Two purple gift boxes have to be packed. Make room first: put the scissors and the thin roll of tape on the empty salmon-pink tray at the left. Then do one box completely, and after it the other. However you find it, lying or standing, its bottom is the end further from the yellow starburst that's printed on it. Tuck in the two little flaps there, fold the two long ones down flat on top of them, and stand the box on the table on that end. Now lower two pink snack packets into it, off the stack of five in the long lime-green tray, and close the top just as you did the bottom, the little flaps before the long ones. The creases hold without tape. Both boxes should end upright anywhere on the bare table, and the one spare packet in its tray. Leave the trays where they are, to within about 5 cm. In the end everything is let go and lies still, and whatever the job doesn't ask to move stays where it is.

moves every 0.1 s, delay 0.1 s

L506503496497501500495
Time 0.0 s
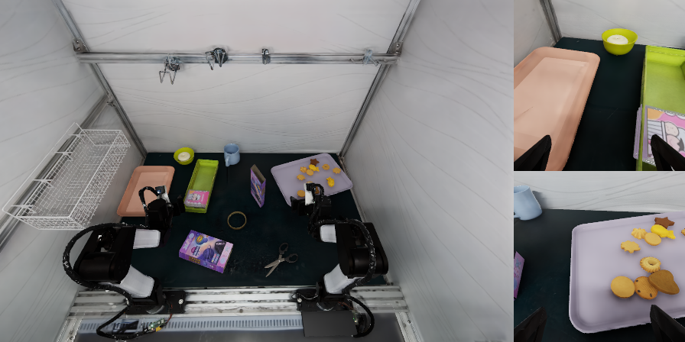C551 R556711385478543588597506522094 L407710380480539590598502521094

L512506491493501501495
L524503487491503501487
L535497485492505501489
L529495488494503501494
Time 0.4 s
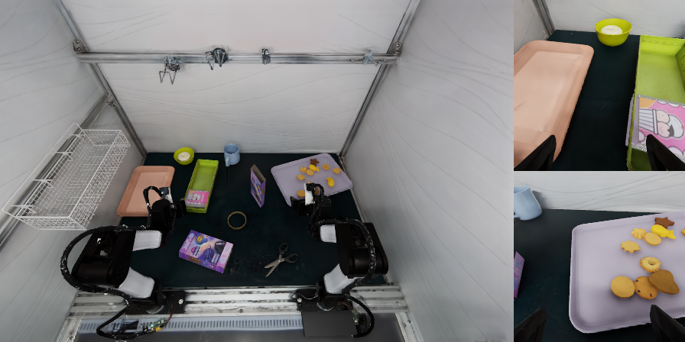C551 R556711385478543588597506522094 L413712378483544588598504517083

L528495487494503501487
L528496487493503501487
L534493486494505501493
L537492486494506501487
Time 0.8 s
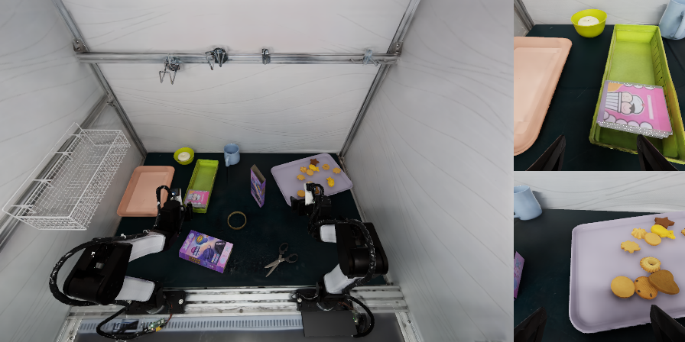C551 R556711385478543588597506522094 L423711374489549586599505509068

L536495484493506502487
L536498483493506502493
L535499482493505502488
L535500483493505502488
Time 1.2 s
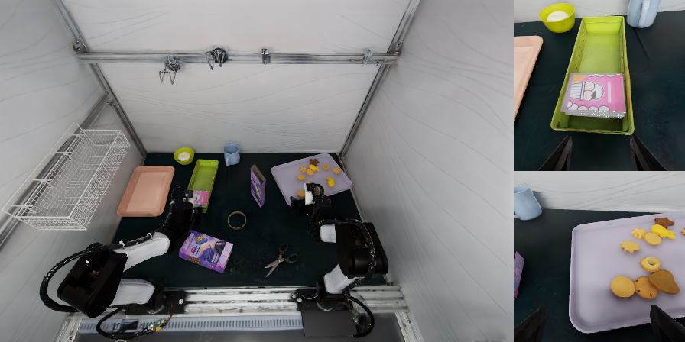C551 R556711385478543588597506522094 L439710369500555583600507496053

L535500483493505501493
L521498490495502501500
L522502490494502501492
L526506490493502501492
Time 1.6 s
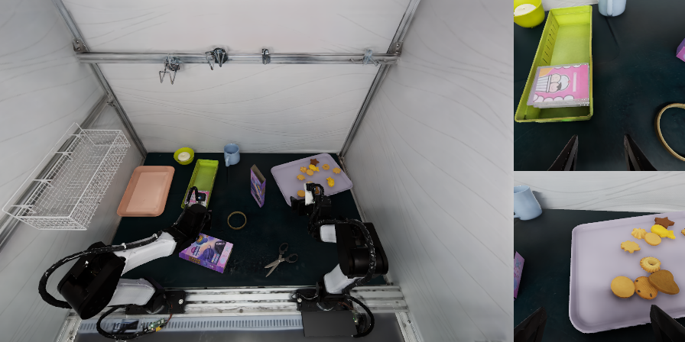C551 R556711385478543588597506522094 L450710364507560580599507486044

L535508489492504500500
L526506491494503500500
L521506494494501500500
L519506495495500499500
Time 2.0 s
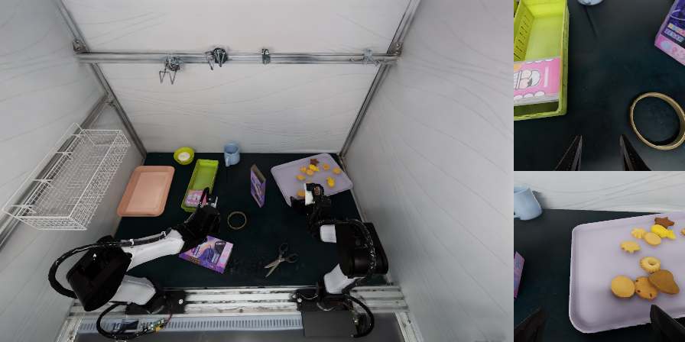C551 R556711385478543588597506522094 L461712361512565575598506479036

L523506496495501499500
L520506496496501499500
L516505497496500499500
L511503499497500499500
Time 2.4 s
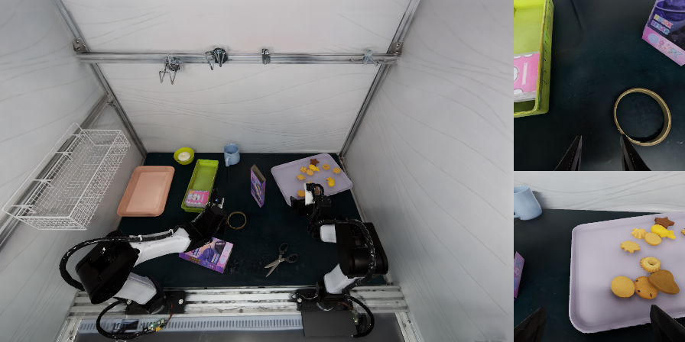C551 R556711385478543588597506522094 L467714359514568571597504477036

L510502499
L510501499
L512501499498500499500
L511501500
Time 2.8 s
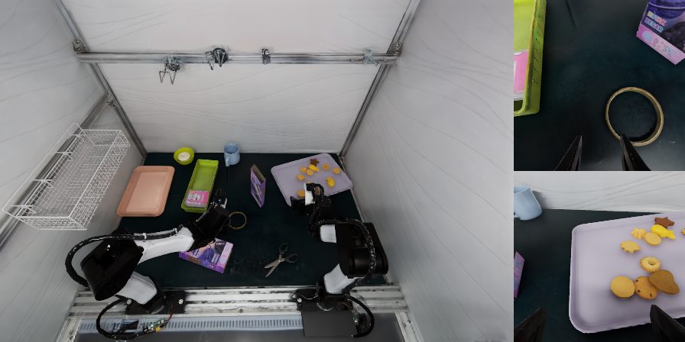C551 R556711385478543588597506522094 L470715359515570570597503476036

L510501501498500499500
L509501500
L507501499
L505500499
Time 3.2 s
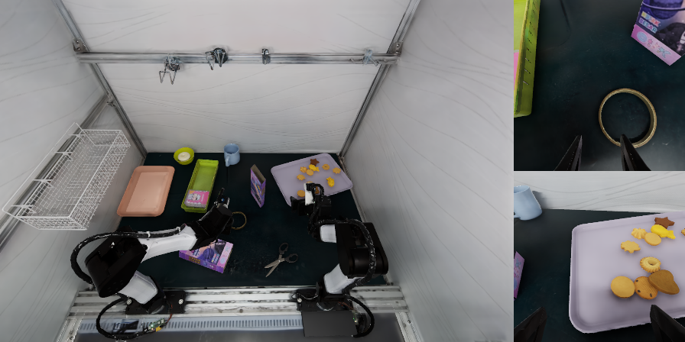C551 R556711385478543588597506522094 L473716359516570570597502475036

L503500499
L502500500
L503500500
L503500500
L502500500
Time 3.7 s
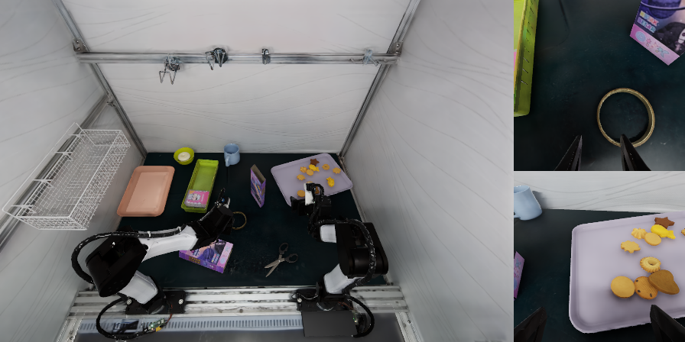C551 R556711385478543588597506522094 L473716359516570569597502475036

hold
hold
hold
hold
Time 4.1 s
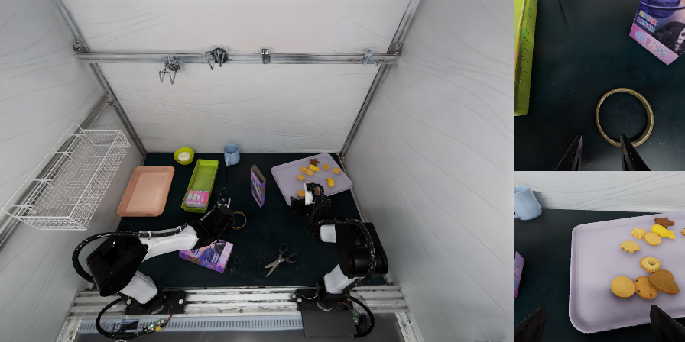C551 R556711385478543588597506522094 L473716359516571569597502476036

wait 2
L504503507502500497500
L508507513504501495500
L507516518504501495500
L504520519504501496500
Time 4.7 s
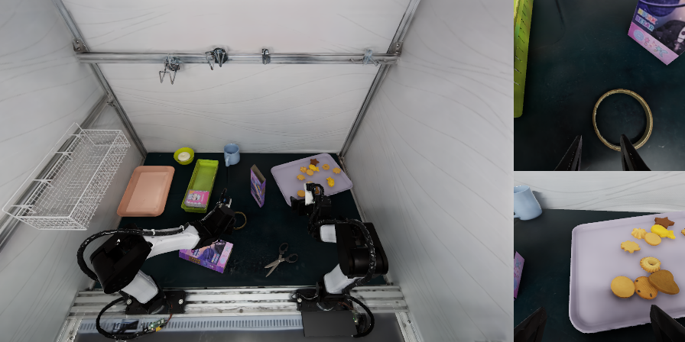C551 R556711385478543588597506522094 L475718360518570569597500475036

L499519518503500498500
L496517513
L496514509502500500500
L496512507
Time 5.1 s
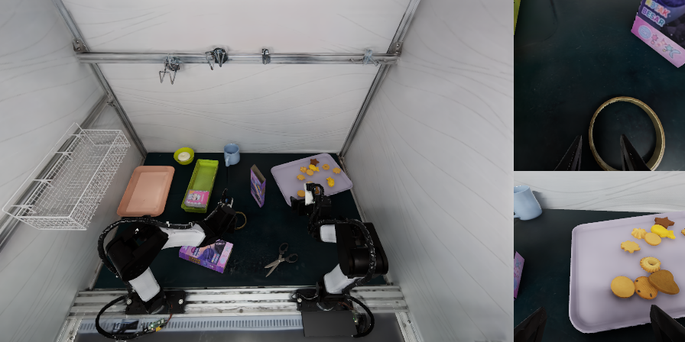C551 R556711385478543588597506522094 L476724364518570569597499475036

L494509505
L494509504501500501500
L493509503
L492511502500500502500
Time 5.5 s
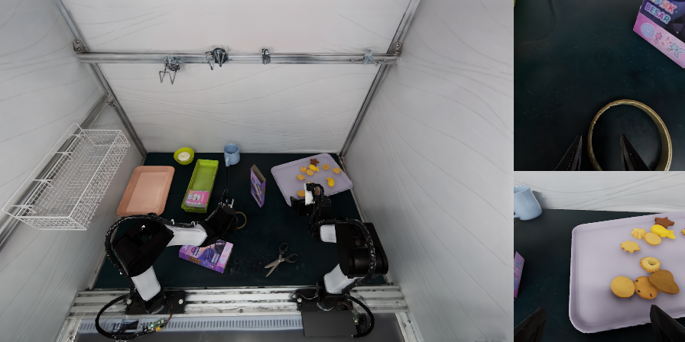C551 R556711385478543588597506522094 L476727365519569569597499475036

L491512501
L491512501499500503500
L492510501
L492508501
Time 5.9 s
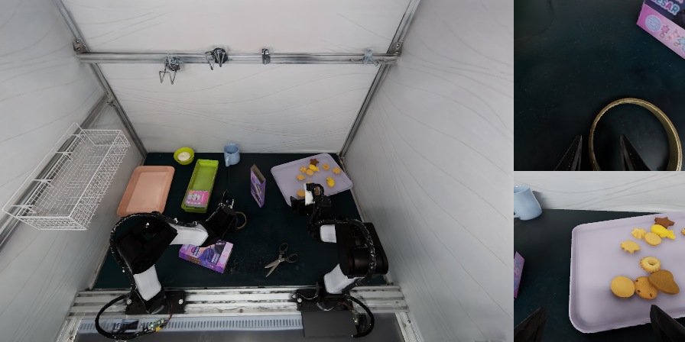C551 R556711385478543588597506522094 L476729365518570569597500475036

L493504501
L494503501
L494502501
L494502501
L494503501
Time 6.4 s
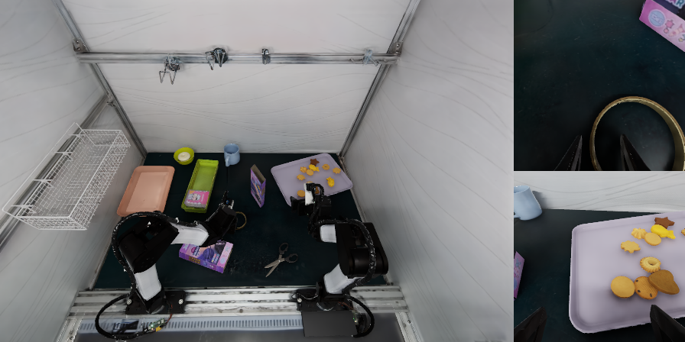C551 R556711385478543588597506522094 L475730365517571568597501475036

L496502500
L498501500
hold
hold
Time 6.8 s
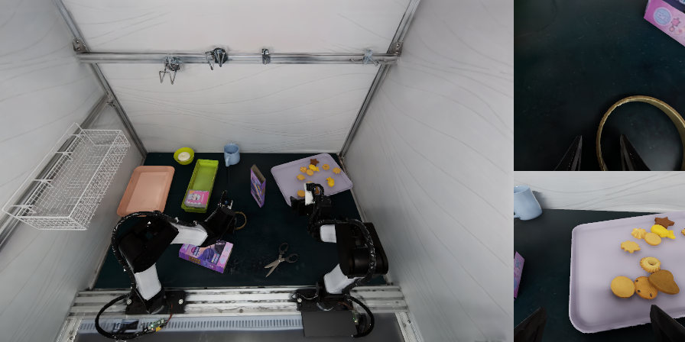C551 R556711385478543588597506522094 L474731366517571569597501475036

L500501500500500500495
L500500500500500500495
L500501500500500500492
L500501499500500500492
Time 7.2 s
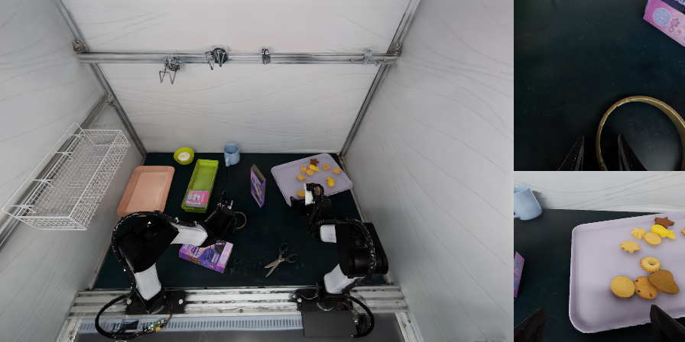C551 R556711385478543588597506522094 L474731366517571569597501475031

L500501499500500500492
L500500500500500500492
L500500500500500500492
L500500500500500500492
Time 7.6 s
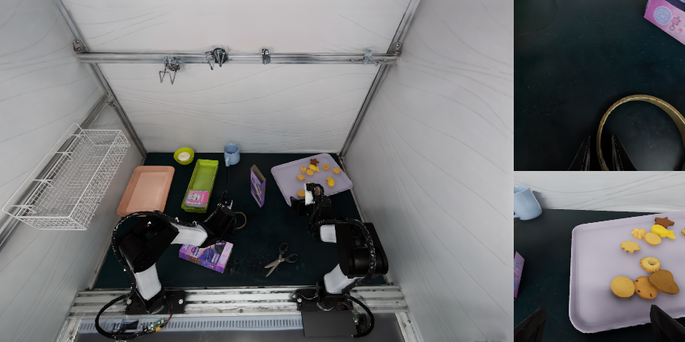C551 R556711385478543588597506522094 L474731365517571569597501475019

L500500500500500500492
L500500500500500500494
L500500500500500500495
L499500500499500500495
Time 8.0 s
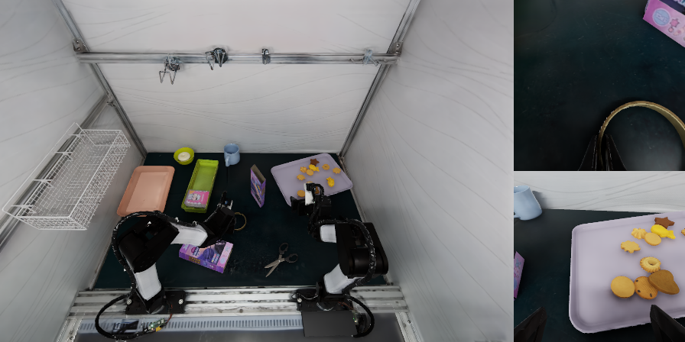C551 R556711385478543588597506522094 L474731366517570569597501475008

L499501499499500500495
L499501499499500500495
L499501499499500500495
L499501499499500500506
L496496496498500502500
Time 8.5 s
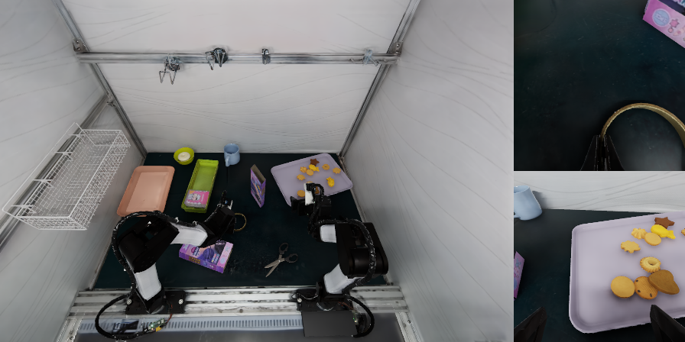C551 R556711385478543588597506522094 L474731366517570569597501475006

L493491493496499504500
L486475497497496504500
L481459503500493502500
L471444514505488498500
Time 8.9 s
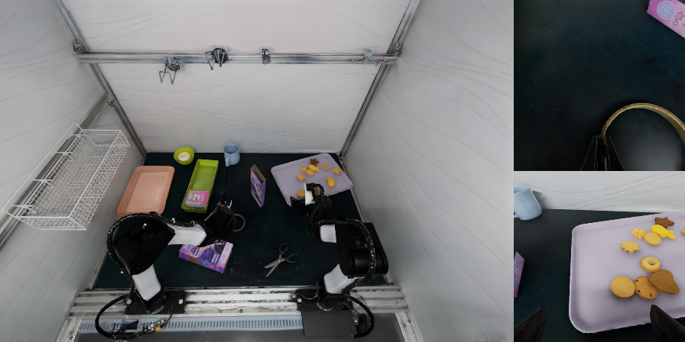C551 R556711385478543588597506522094 L472729364514573566597503476006

L464435523509483495500
L460444524509480496500
L459455521508480497500
L460465518507481497500
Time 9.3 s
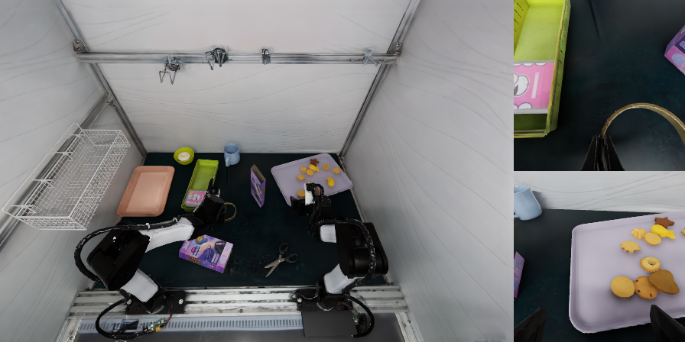C551 R556711385478543588597506522094 L462714370507569572599500490006

L472474512505486498500
L471473513506486498500
L468471514507485497500
L460469516508482497500
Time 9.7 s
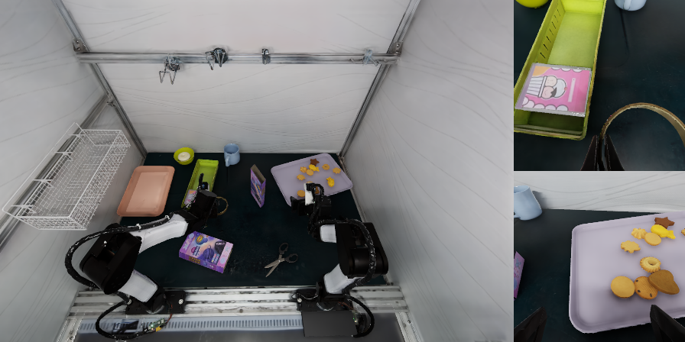C551 R556711385478543588597506522094 L451711373497569573600500503006

L456469517508480497500
L456471516507480498500
L457474514507481498500
L455477511506481498500
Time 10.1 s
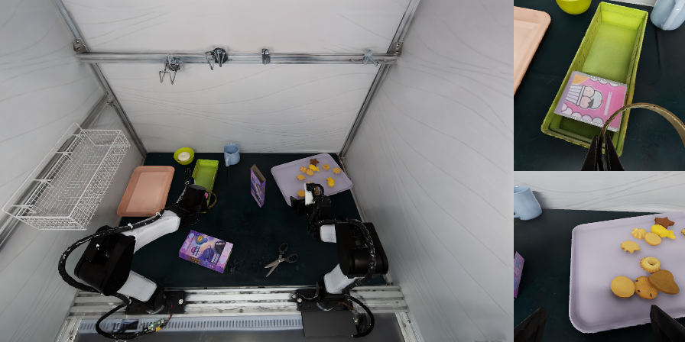C551 R556711385478543588597506522094 L438708377485567572598499521006

L454480510506480499500
L455480509506481499500
L455482509506480499500
L455486507505480500500
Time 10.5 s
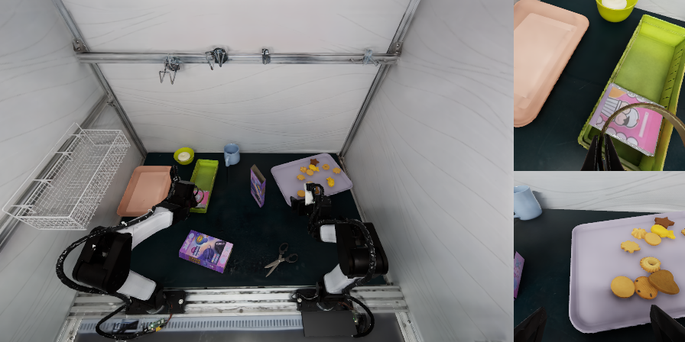C551 R556711385478543588597506522094 L423707379473567569592498539006

L455489506505481500500
L455494505503481501500
L454498503502481501500
L456499503502481501500
